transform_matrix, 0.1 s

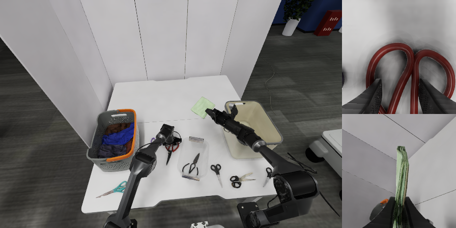R 465 -157 344, 83 54 -14, 16 -47 -87, 7. L 481 61 14, 16 -5 -99, -10 -99 3, 41. Camera -94 70 936, 69 -3 -73, -7 -100 -3
right matrix: 0.534 0.163 0.830 0.465 -0.696 -0.473 0.541 -0.157 0.480 -0.866 -0.139 0.344; gripper: 0.007
left matrix: 0.982 -0.105 0.156 0.481 -0.098 -0.994 -0.046 0.061 0.160 0.030 -0.987 0.014; gripper: 0.041

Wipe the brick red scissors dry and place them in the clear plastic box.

right matrix: 0.536 0.164 0.828 0.465 -0.694 -0.473 0.543 -0.157 0.480 -0.866 -0.140 0.344; gripper: 0.000
left matrix: 0.984 -0.097 0.149 0.479 -0.094 -0.995 -0.026 0.065 0.151 0.011 -0.988 0.010; gripper: 0.000
